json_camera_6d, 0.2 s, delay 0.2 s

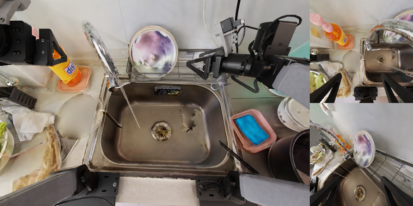R 141 -145 446, -77 -30 57, 64 -46 62, 91. L -261 -107 311, 4 -4 100, 100 1 -4, 92. Camera 750, -1 -44 -90
{"right": {"position": [0.141, -0.145, 0.446], "rotation": [-0.079, -0.834, -0.547, 0.637, -0.464, 0.615], "gripper": 0.091}, "left": {"position": [-0.261, -0.107, 0.311], "rotation": [0.005, -0.999, -0.041, 0.999, 0.006, -0.042], "gripper": 0.092}}

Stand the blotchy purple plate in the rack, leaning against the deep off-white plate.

{"right": {"position": [0.144, -0.116, 0.453], "rotation": [-0.086, -0.860, -0.503, 0.626, -0.439, 0.644], "gripper": 0.092}, "left": {"position": [-0.261, -0.107, 0.311], "rotation": [0.005, -0.999, -0.042, 0.999, 0.007, -0.042], "gripper": 0.092}}
